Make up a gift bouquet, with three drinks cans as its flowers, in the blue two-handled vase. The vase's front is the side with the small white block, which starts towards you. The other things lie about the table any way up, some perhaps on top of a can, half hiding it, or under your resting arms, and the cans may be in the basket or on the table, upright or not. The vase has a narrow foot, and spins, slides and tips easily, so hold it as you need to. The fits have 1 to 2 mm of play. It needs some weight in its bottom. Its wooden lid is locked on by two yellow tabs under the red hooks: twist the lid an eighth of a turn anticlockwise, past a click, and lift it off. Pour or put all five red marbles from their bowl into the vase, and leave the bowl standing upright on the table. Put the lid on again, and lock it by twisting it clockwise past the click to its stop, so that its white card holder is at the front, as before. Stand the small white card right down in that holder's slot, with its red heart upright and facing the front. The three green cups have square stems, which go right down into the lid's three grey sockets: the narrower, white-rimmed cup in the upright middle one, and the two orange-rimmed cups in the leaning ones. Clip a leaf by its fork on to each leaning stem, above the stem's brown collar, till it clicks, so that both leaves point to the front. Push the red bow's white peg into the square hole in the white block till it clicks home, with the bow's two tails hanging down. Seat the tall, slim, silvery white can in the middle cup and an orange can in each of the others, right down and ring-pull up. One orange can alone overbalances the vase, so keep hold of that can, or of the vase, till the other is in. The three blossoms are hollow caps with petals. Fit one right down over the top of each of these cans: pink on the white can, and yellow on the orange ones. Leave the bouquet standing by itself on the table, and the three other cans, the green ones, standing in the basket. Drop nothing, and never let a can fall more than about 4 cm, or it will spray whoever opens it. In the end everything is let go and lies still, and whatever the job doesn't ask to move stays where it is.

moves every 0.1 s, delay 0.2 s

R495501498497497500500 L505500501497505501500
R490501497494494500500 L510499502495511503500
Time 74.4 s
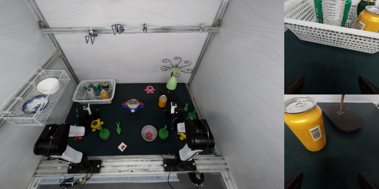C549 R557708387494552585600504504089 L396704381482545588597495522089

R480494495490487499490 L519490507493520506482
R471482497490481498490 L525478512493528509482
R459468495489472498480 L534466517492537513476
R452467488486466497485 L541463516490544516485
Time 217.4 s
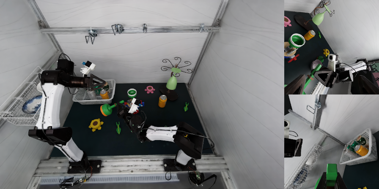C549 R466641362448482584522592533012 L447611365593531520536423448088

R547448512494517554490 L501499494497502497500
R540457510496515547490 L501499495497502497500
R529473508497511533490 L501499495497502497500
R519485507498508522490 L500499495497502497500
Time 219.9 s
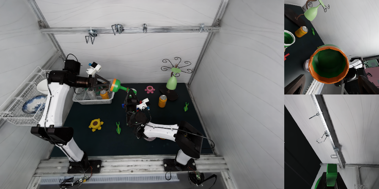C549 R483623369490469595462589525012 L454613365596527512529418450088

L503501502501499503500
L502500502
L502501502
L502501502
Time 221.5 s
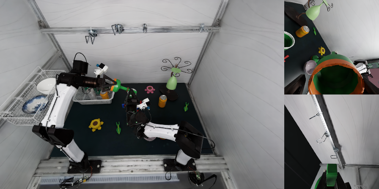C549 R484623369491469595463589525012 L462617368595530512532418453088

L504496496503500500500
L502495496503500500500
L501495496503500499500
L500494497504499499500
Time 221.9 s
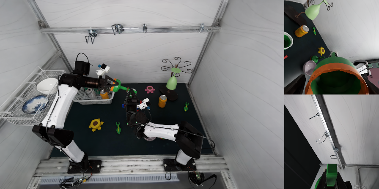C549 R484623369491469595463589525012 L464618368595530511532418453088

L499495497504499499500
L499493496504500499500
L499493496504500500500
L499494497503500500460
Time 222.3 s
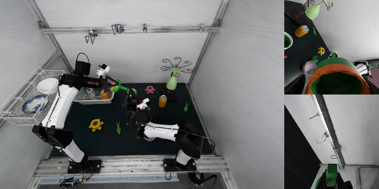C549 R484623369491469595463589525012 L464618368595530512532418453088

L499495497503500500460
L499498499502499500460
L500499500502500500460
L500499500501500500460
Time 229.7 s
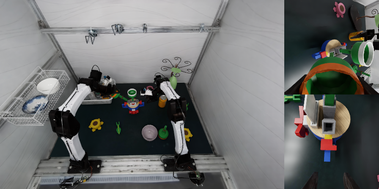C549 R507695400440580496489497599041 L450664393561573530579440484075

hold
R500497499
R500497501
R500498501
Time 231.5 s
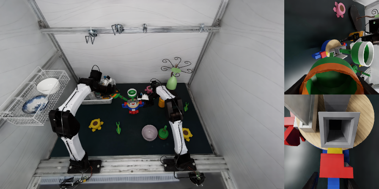C549 R500707397440580492490502599041 L450664393561573530579440484075

R496498500503501498500
R497498501503501498500
R498497501502502498500
R498497500502502498500
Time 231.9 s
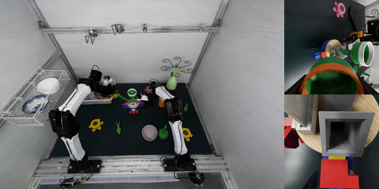C549 R499708397440580492489502599041 L450664393561573530579440484075

R500494501503501499500
R502490503503500500500
R501489503504500500500
R500489503504500500500
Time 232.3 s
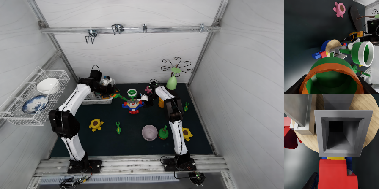C549 R499708397440580492490502599041 L450664393561573530579440484075

R499490503504500500460
R499490503504500500460
R499490503504500500482
R499490502503500500488
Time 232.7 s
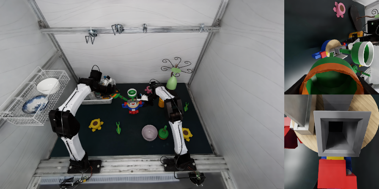C549 R499708397440580492490502599012 L450664393561573530579440484075

R499490502503500500488
R500490502503500500488
R500490502
R500490501
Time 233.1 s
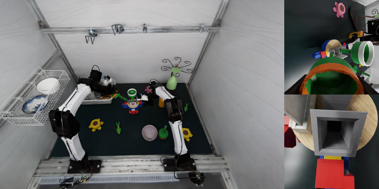C549 R499708398440580493490501599012 L450664393561573530579440484075

R499491501
R498492500
R497492500
R496492500
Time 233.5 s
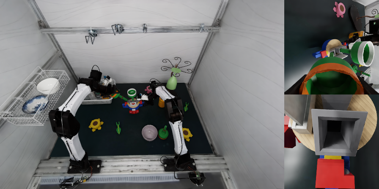C549 R500707398442581494490500600012 L450664393561573530579440484075

R497493500
R497493500
R497493500
R496493500
R496494501
R497496501
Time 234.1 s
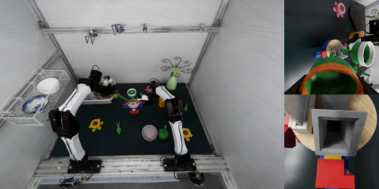C549 R500707397442582494490500600012 L450664393561573530579440484075

R497497501
R497497501
R497497500
R497497501
R497497501
R498498501
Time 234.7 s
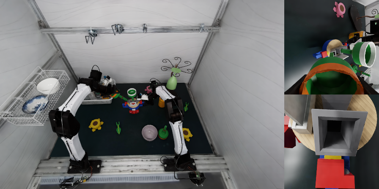C549 R500706397442581494490500600012 L450664393561573530579440484075

R498498501
R499499501
hold
hold
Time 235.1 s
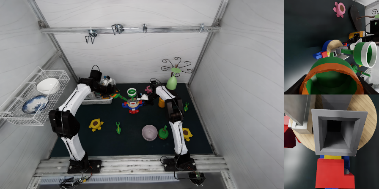C549 R499706397441580494490500599012 L450664393561573530579440484075

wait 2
L501500499
hold
L502499498
L503498498
L503497498501501500490
L503497498
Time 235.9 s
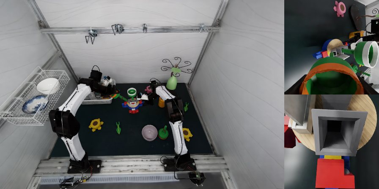C549 R499706398441580494490500599012 L451665393561573529579440484075

L502496499
L502496499
L502496499
L501496499
L502496499
L501496499
L501496499
L501497500
L501497500
L500497499
L500497499
L500497499
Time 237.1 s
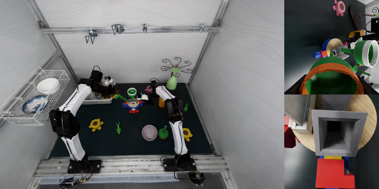C549 R499706398441580494490500600012 L452665393562573529579440484075

L499498500
L498499501
L498499501
L498499501
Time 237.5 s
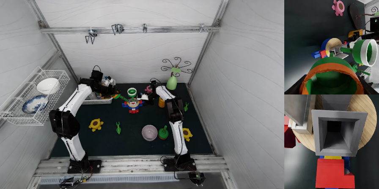C549 R499706398441580494490500600012 L452664392562573529578440483075

L498499501
L498499501
hold
L498498501
L496497501
L498497501
L501496501501500499490
L501496501
L501496501
L501496501
L501497501
L501497501
L501497501
L501497501
L501497501
L501497501
L500497501
L500498501
L500498500
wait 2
L501500500
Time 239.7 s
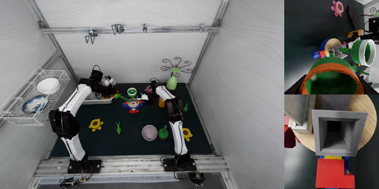C549 R499706398441580494490500600012 L452663393562572530578440483075

L501501501
L502502501500501501490
L503504501
L503505501
L503509502498501501490
L504512502
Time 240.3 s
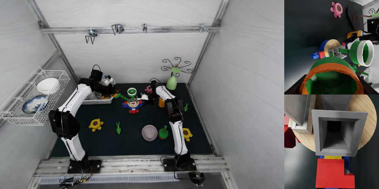C549 R499706398441580494490500600012 L453662393563572530578440482075

L506514502498502501490
L506515502497502501490
L507518502497502501490
L507520503497502501490
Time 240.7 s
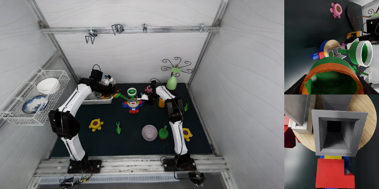C549 R499706398441580494490500600012 L453662393563572531578440481075

L507521503497502501490
L507524503496502501490
L508527502495502502490
L507528502494502502490
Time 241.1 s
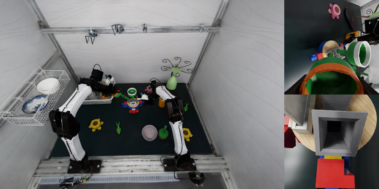C549 R499706398441580494490500600012 L454661394563571532577440479075

L507530501494502502490
L506531502494501502490
L506530501494501502490
L506531501494501502490
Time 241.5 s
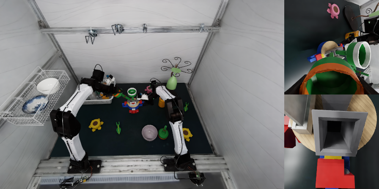C549 R499706398441580494490500600012 L456662394564570531577440478075

L506530501494501502490
L505531501494500502490
L504529501493500502490
L503528501493500502490
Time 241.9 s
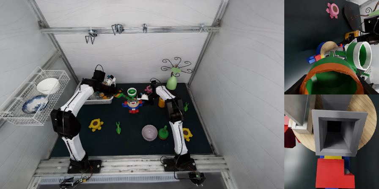C549 R499706398441580494490500600012 L457663394564570531577440477075

L502526501494500502490
L502526501494500502490
L502525500494500502490
L501524500494500502490
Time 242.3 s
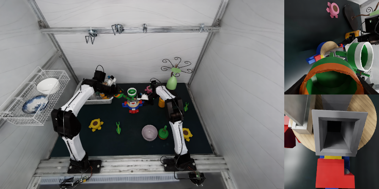C549 R499706398441580494490500600012 L457665394564570531576440477075

L498519499495499503490
R498499500 L497515498495499503490
R497498499 L497513497496499503490
R497498499 L497512497496499503490
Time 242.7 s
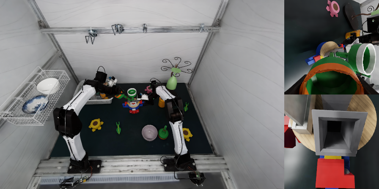C549 R500706398442582495490499600012 L459667395565570529576438478075

R496497499 L500500500500500500490
R496497500500500503490 L500500500
R496497500500500503490
R496497500
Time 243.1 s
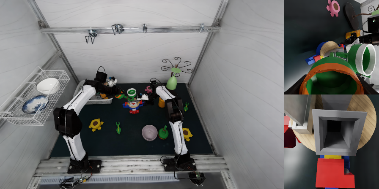C549 R500707398443582495490500600012 L459668395565570529576438478075

R496497500
R496497500
R496497500 L498499500
R496497500 L498498500
R496497499 L497497499501499500490
R497498499 L496497499
R497498499 L495496498
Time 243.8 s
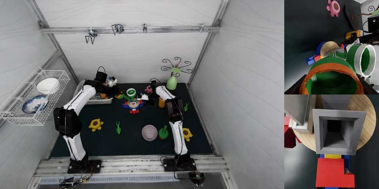C549 R500707398443582495491499600012 L459668395565570529576438478075

R497497499 L494493497
R496497499 L494492496
R496497499 L494491495501499500490
R497497498 L493490495
R497497498 L492490495
